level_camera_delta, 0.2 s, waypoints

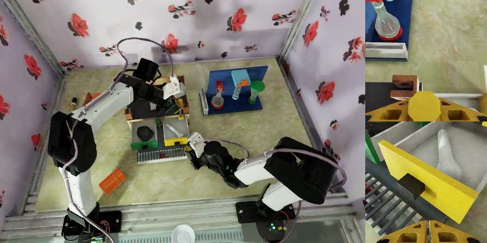R 8 791 359, -65 46 60, 68 0 73, 0. L -25 678 487, 75 65 8, 12 -2 -99, 16. Camera 841, -2 85 52, 100 2 0

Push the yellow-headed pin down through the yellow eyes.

R500500500500500500500 L500494499501500499484
